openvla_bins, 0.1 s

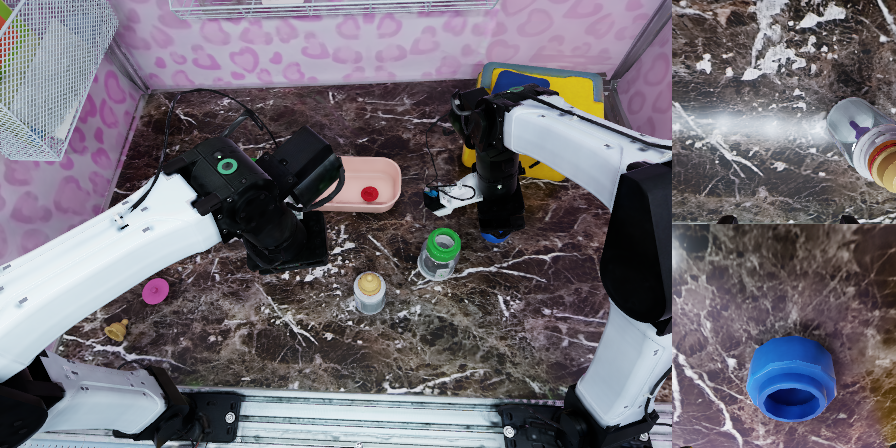R 283 -21 689, 33 46 82, 4 -88 48, 81. L -47 51 572, 19 36 91, 98 -17 -14, 44. Camera 699, -8 -46 -88

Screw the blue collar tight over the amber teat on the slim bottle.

130 129 132 128 125 122 225 128 128 128 128 128 128 125
